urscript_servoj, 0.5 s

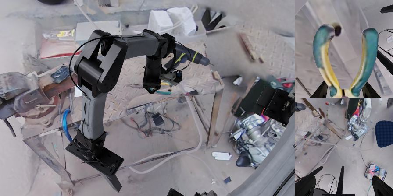R joints -14 77 97 -83 -7 -11, 275 -247 298, 47 1 -88, -2 -100 -2, 92. L joints -8 111 79 -59 -1 58, 348 155 39, -2 1 -100, -91 -42 1, 57. Camera -104 -88 771, 45 27 -85, 51 -86 0
servoj([-0.2422, 1.3414, 1.7003, -1.4565, -0.1209, -0.1890]) # right
rq_move(0) # right
servoj([-0.1337, 1.9371, 1.3795, -1.0277, -0.0090, 1.0104]) # left
rq_move(97) # left

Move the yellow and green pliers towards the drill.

servoj([-0.1466, 1.9714, 1.3469, -0.9652, -0.0052, 0.9879]) # left
rq_move(210) # left
